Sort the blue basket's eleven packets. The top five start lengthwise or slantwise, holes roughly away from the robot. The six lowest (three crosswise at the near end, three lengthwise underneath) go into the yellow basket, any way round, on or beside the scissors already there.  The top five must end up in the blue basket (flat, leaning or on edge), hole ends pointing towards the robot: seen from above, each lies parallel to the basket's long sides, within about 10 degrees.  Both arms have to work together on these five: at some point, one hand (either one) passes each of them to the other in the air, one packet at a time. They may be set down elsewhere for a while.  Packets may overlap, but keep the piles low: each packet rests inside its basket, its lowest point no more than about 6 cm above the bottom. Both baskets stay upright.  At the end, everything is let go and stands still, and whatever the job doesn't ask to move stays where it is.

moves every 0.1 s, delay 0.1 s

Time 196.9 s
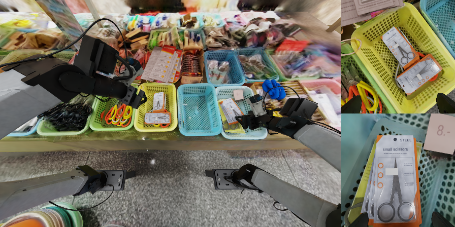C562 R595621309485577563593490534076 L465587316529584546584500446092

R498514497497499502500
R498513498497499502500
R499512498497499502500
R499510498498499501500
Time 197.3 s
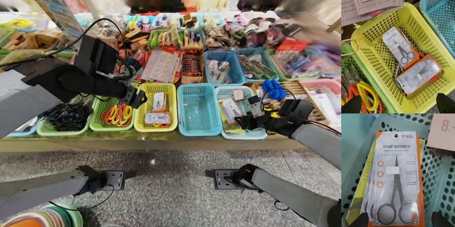C562 R594624309484577562593492535076 L465587316529584546584500446092

R499508498
R499507498
R499506498
R499506498
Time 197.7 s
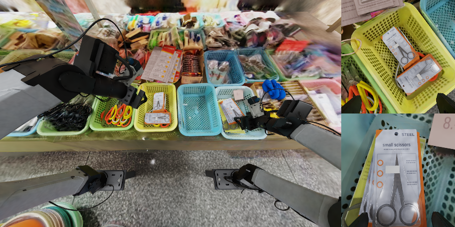C562 R594624309483577561593492535076 L465587316529584546584500446092

R499505498
R499504499
hold
hold
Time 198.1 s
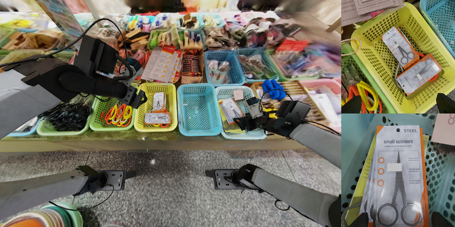C562 R594626308483578560593493535076 L465587316529584546584500446092

hold
hold
R500500500499500500494
R500500500500500500494
R500499500500500500488
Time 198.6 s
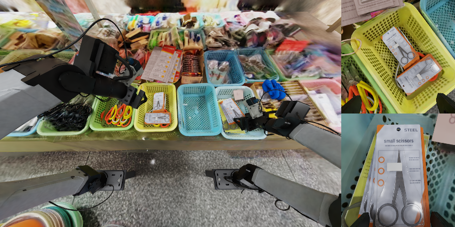C562 R594626308483578560593493536070 L465587316529584546584500446092

R500499500500500500488
R500499500500500500488
R500499500500500500488
R500499500500500500494
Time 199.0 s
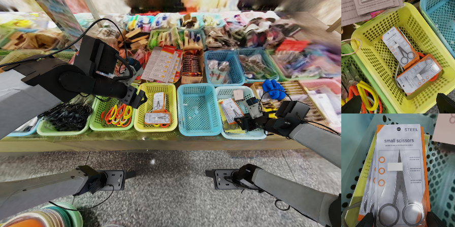C562 R594626308483578560593493536063 L465587316529584546584500446092

R500499500500500500494
R500492499503500499494
R500486498506500498504
R500478496509500497500
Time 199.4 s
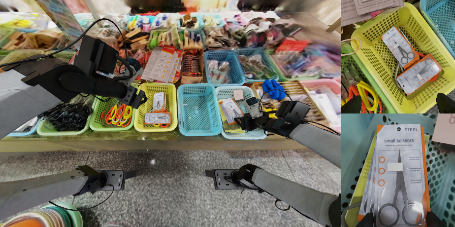C562 R594625308483577562593492535063 L465587316529584546584500446092

R499475495511500497500
R498474495512499497500
R497475494512499498500
R497483496508499499500
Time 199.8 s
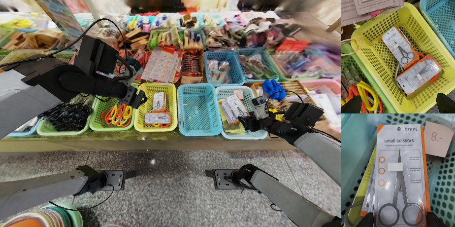C562 R595616307487569571593483533063 L465587316529584546584500446092

R497491498504499500500
R497498498
R498500498
R499499499
